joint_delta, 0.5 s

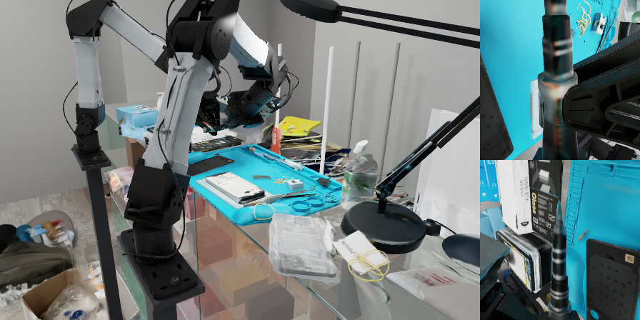R joints 31 120 94 -40 -44 33, 345 39 116, -12 74 -66, 8 -65 -75, 14. L joints -28 94 55 -16 39 -50, 291 37 109, 10 -76 -64, 12 -63 77, 20. Camera -141 -825 371, 48 81 -34, 86 -51 0

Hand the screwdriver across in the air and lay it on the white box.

R499503500500498498486 L499501499506502496480
